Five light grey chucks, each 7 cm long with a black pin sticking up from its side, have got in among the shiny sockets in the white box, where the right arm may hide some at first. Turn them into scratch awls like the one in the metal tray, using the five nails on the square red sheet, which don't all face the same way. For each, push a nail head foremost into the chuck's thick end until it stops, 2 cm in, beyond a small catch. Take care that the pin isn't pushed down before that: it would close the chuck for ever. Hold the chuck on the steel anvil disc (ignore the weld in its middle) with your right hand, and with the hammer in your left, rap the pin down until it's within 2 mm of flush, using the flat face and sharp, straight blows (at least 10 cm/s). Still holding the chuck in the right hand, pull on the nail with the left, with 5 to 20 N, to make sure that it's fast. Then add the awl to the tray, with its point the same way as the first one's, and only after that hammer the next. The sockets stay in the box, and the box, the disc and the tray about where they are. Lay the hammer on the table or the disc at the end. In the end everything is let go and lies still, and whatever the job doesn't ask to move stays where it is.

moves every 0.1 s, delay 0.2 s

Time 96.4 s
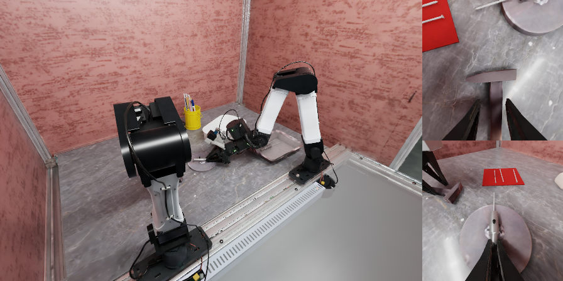C533 R498636419413549500500500600011 L460634384518590539596491475043

L503505498
L503506497498501499460
L504506496498501499460
L503505496498501499477
L503505496498501499480
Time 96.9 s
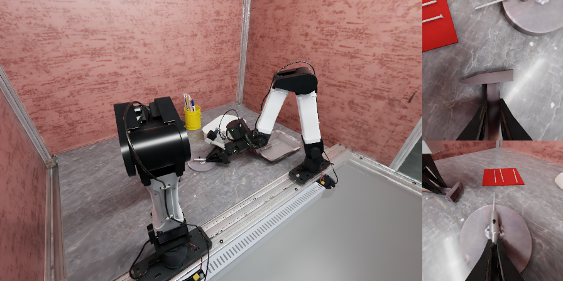C533 R498636419413549500500500600011 L460634384518590540596492475021

L503505496498501499480
L503505496498501499480
L503505496
L503505496
L503505496
L503505496
L505500491495501498490
L507496486493501497490
L506480487494501498490
L504465491495501499490
L500455506504507506490
L495450523514512513490
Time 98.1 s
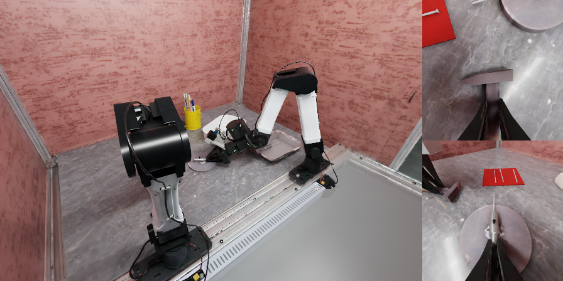C533 R498636419413549500500500600011 L461633381520592535596489475021

L496457533521521521490
L498463538524527527490
L500467541527532530490
L501469541528534531490
L503468540529535532490
